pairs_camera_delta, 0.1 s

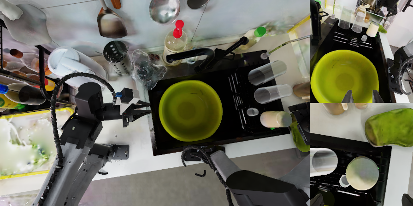R 540 64 510, 48 -4 88, 32 94 -14, 92. L -26 19 481, 96 -7 26, 18 88 -44, 25. Camera 873, -2 -13 -99

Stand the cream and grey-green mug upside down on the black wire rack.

R: position x=-9 y=+4 z=-5 rotation rx=-0.5 ry=-1.6 rz=+0.2 grip=+1 | L: position x=+0 y=+0 z=+0 rotation rx=+0.0 ry=+0.0 rz=-0.1 grip=-1
